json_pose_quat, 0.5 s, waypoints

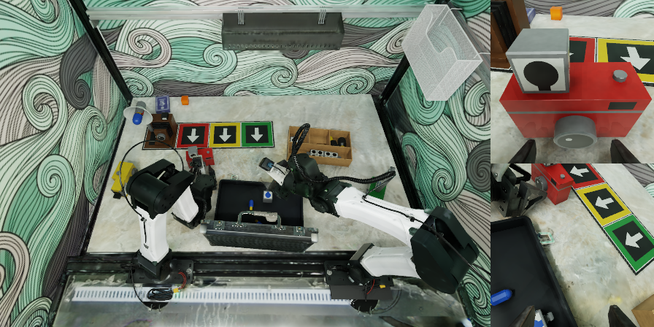R 277 -38 136, 55 58 -60, 82 -50 28, 55. L 361 213 24, 93 17 -33, 18 -98 -2, 57. Camera -136 26 888, 52 2 -85, 1 -100 -2
{"right": {"position": [0.277, -0.038, 0.136], "rotation": [0.102, -0.746, -0.491, -0.438], "gripper": 0.055}, "left": {"position": [0.361, 0.213, 0.024], "rotation": [0.061, -0.812, -0.065, -0.577], "gripper": 0.057}}

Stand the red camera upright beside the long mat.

{"right": {"position": [0.362, 0.055, 0.175], "rotation": [0.318, -0.630, -0.562, -0.432], "gripper": 0.056}, "left": {"position": [0.324, 0.214, 0.052], "rotation": [0.073, -0.852, -0.055, -0.516], "gripper": 0.058}}
